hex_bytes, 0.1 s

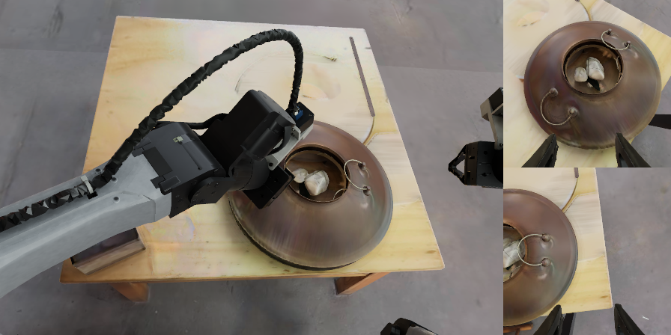R 405 468 291, 2 88 47, 100 0 -4, 47. L 80 491 284, 49 75 44, 66 1 -75, 53. Camera 704, 8 86 50, 100 -9 0

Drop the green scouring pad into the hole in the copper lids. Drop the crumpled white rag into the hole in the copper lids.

done
